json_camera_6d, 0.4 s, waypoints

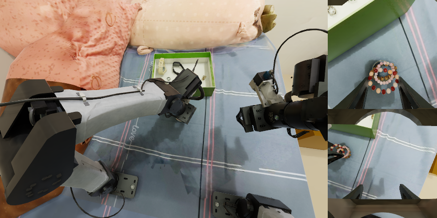R 274 21 426, 0 6 100, 98 -19 1, 82. L 74 12 563, 30 19 93, 81 46 -35, 62. Camera 565, -8 -43 -90
{"right": {"position": [0.274, 0.021, 0.426], "rotation": [-0.186, -0.981, 0.060, 0.983, -0.185, 0.013], "gripper": 0.082}, "left": {"position": [0.074, 0.012, 0.563], "rotation": [0.495, -0.869, 0.013, 0.815, 0.459, -0.355], "gripper": 0.062}}

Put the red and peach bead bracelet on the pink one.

{"right": {"position": [0.274, 0.021, 0.426], "rotation": [-0.184, -0.981, 0.063, 0.983, -0.184, 0.007], "gripper": 0.082}, "left": {"position": [0.077, 0.017, 0.573], "rotation": [0.500, -0.866, 0.018, 0.814, 0.463, -0.349], "gripper": 0.057}}
